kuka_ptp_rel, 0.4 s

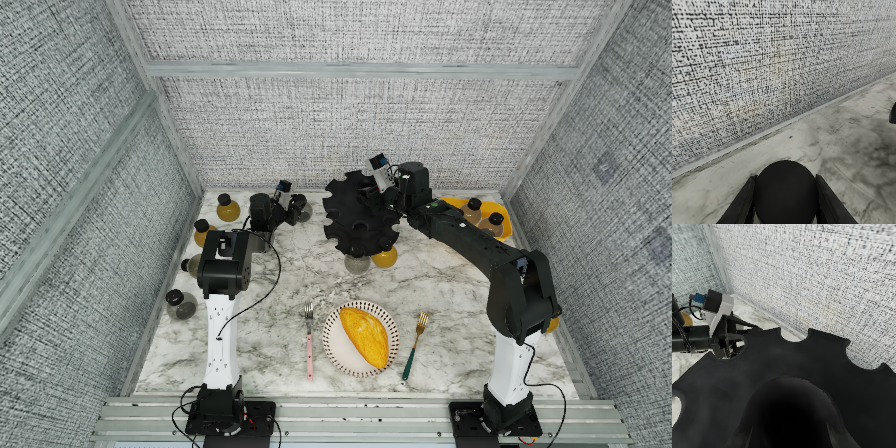R joints 25 113 94 -4 -15 -5, 518 -17 252, 69 61 -39, 66 -75 -1, 38. L joints -2 138 86 40 31 6, 623 189 98, 81 -55 -18, -56 -83 0, 40. Camera -126 66 888, 63 0 -77, 0 -100 0

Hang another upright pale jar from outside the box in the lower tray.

R: GRIP(31.6)
L: PTP_REL {A1 -0.23, A2 -7.66, A3 -11.10, A4 2.65, A5 2.73, A6 0.17}
L: GRIP(34.4)
